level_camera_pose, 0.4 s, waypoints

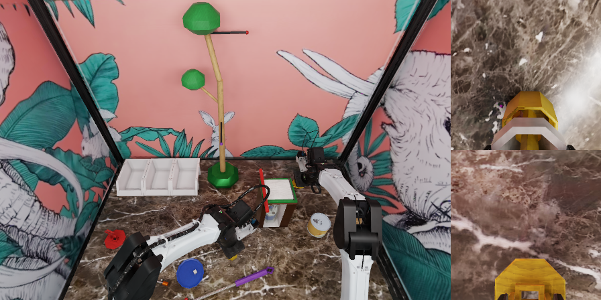R 325 816 610, -6 87 49, 99 -1 12, 29. L 13 811 317, 14 98 11, 51 2 -86, 45. Camera 882, -1 71 70, 100 1 0
R581704403494587549599499512029 L503703329514598511551502414045

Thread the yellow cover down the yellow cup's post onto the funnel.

R581704402494587549599500512000 L502708329514599509551501414000
